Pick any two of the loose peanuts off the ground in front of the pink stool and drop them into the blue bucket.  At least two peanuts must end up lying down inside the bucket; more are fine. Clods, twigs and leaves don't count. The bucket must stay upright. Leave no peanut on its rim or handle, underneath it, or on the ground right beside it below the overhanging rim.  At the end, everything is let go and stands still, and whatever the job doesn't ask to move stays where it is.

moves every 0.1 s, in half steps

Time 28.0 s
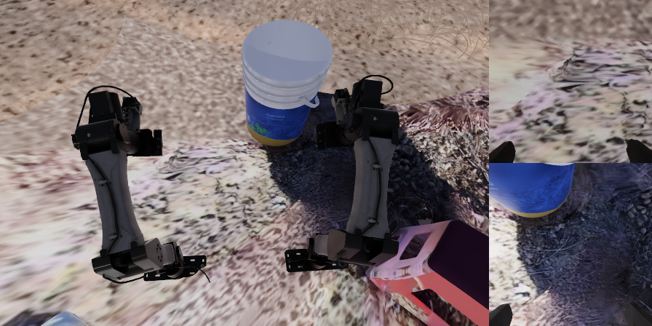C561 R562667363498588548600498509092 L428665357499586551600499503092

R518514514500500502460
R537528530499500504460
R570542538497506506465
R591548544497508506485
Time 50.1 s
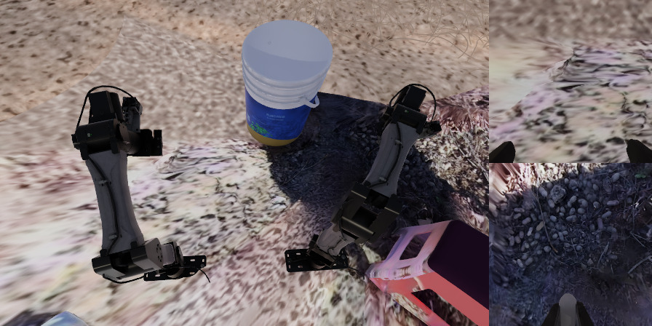C561 R610681369543585530519524405012 L428665357499586551600499503092

R402306575543424457500
R403292581552424453500
R397292580554422451500
R392292577555422449500
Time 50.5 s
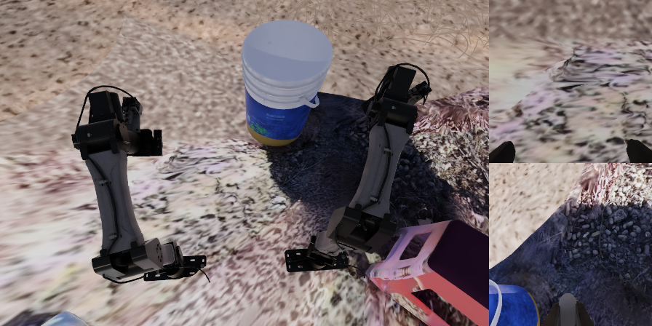C561 R596656380541569560557532424012 L428665357499586551600499503092

R386310584550422453500
R382328593546422454500
R376332594546424454500
R370340595545426456500
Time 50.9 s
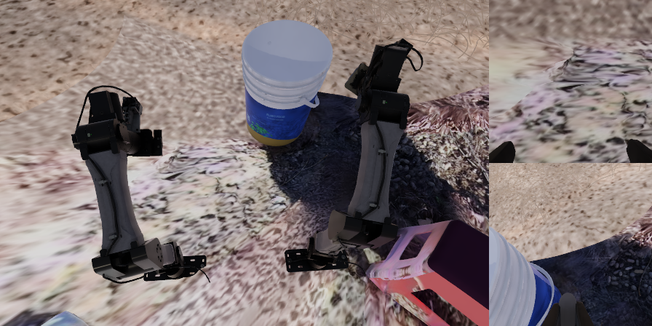C561 R579635392526549583586527456012 L428665357499586551600499503092

R360348591545428458500
R355348584546430460500
R350362583548436462500
R345380584545440466500
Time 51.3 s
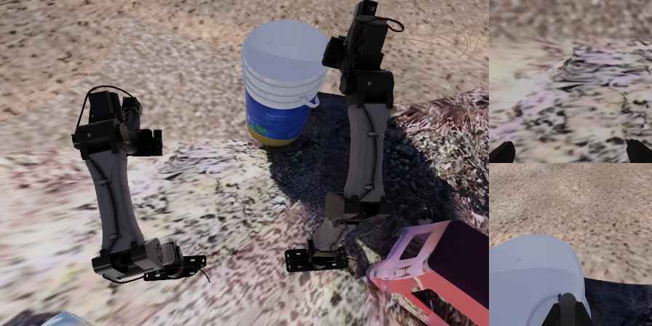C561 R558619407504533594598514490012 L428665357499586551600499503092

R359414577540450473500
R375436570537458479500
R402474556527468485500
R419488550523474488500
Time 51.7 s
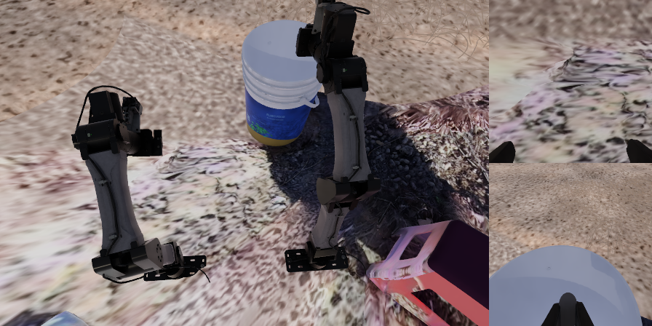C561 R540619418490528595599504510012 L428665357499586551600499503092

R439478533524480492500
R453470523523484496500
R468480518517488497526
R479492516509492498526
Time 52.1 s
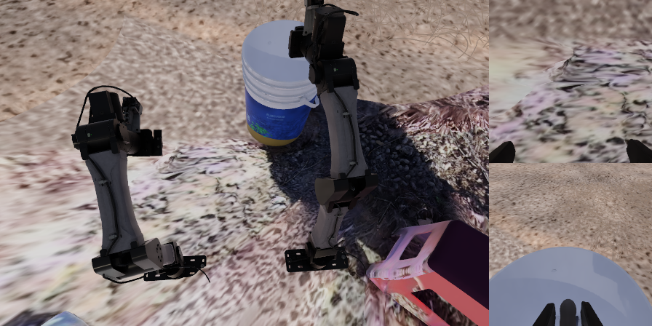C561 R537622422487527595599501513030 L428665357499586551600499503092

R489524516496494497515
R499550518487498495500
R499544516487498495500
R493528513492498498500
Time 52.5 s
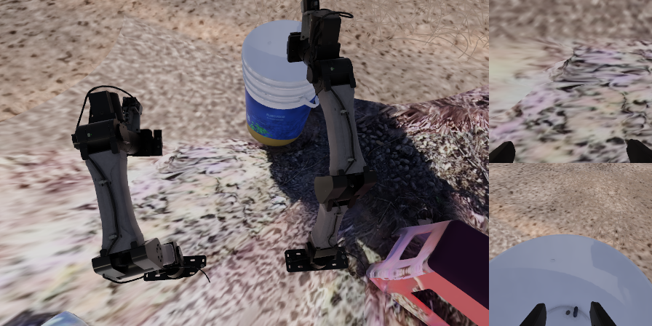C561 R536629423487535593599500514037 L428665357499586551600499503092

R491506506
R491486502506496501500
R494480501508496502500
R492480500508496502500
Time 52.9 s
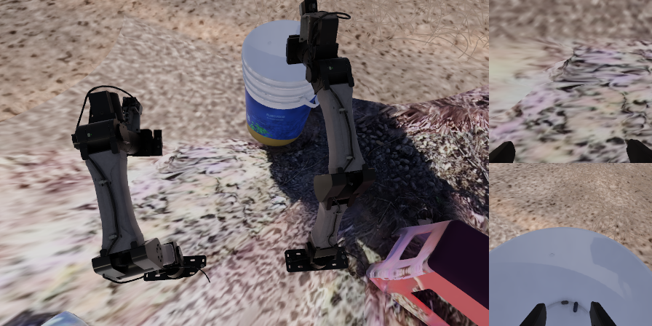C561 R536631424487537592599500514037 L428665357499586551600499503092

R492480500508496502500
R492480500508496502500
R492480500508496502500
R492480500508496502500
R494480501508496502500
R494480501508498502500
R496480501508498500500
R495462473508496500540
R494444444510496500540
R493424411510494502535
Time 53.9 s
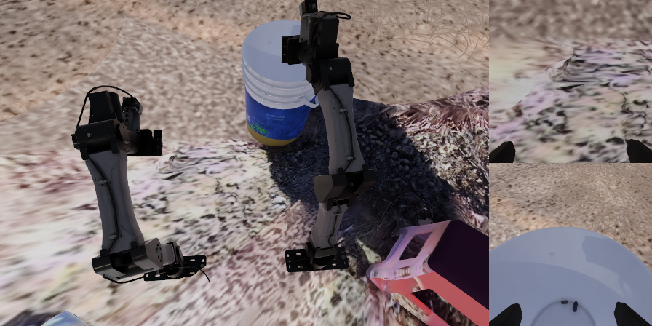C561 R537631422487537592599499514080 L428665357499586551600499503092

R492406380510492502515
R491410356502488500508
R489426343494484499500
R493448358490486498500
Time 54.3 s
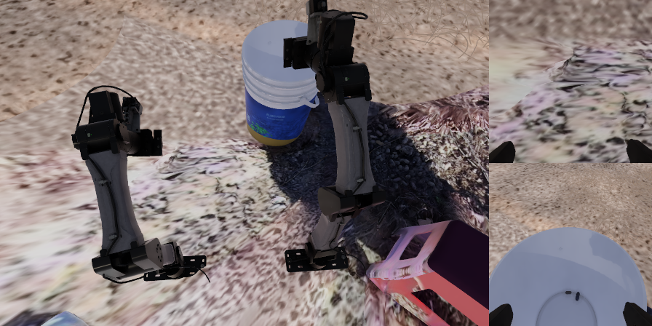C561 R537619404485536592599499517091 L428665357499586551600499503092

R493472376488490500500
R493488407488492500500
R495492430492494500500
R499504463492498500500
